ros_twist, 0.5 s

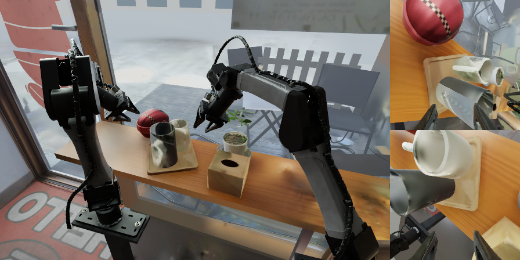R 332 120 171, -1 52 -85, 38 -78 -49, 46. L 322 388 187, 53 -45 -72, 27 -72 64, 45. Camera -329 -40 597, 81 23 -54, 27 -96 0

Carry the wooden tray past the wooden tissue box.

right_twist: {linear: {x: -0.001, y: 0.000, z: 0.000}, angular: {x: 0.00, y: 0.00, z: 0.00}}
right_gripper: {position: 0.047}
left_twist: {linear: {x: 0.000, y: -0.001, z: 0.001}, angular: {x: 0.00, y: 0.00, z: 0.00}}
left_gripper: {position: 0.047}
